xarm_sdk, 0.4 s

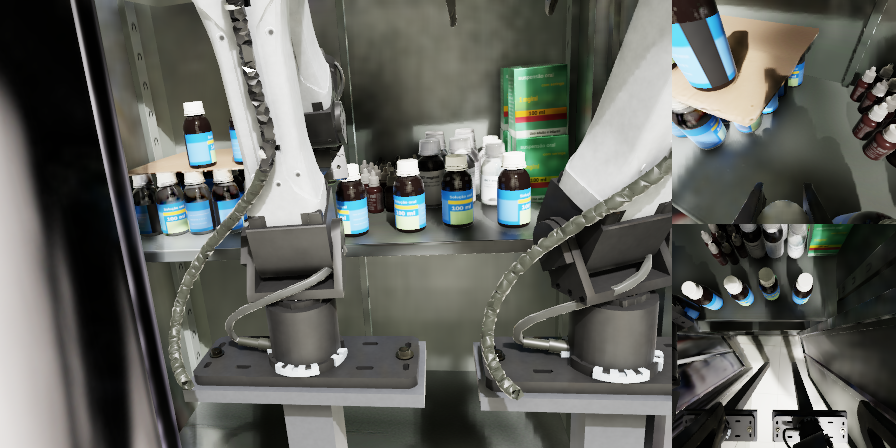R 196 -66 289, 46 0 -89, 2 -100 1, 93. L 344 205 97, 84 36 -40, 40 -92 0, 28. Camera -406 1 248, 94 20 -29, 18 -98 -10
right.set_servo_cartesian([195.6, -66.0, 288.9, 179.6, -27.3, 1.3])
right.set_gripper_position(850)
left.set_servo_cartesian([344.1, 204.6, 97.1, 179.6, -66.2, 23.7])
left.set_gripper_position(253)

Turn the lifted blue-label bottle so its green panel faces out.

right.set_servo_cartesian([195.6, -66.0, 289.0, 179.5, -27.3, 1.3])
left.set_servo_cartesian([349.2, 213.4, 107.6, 179.8, -68.8, 26.3])
left.set_gripper_position(147)
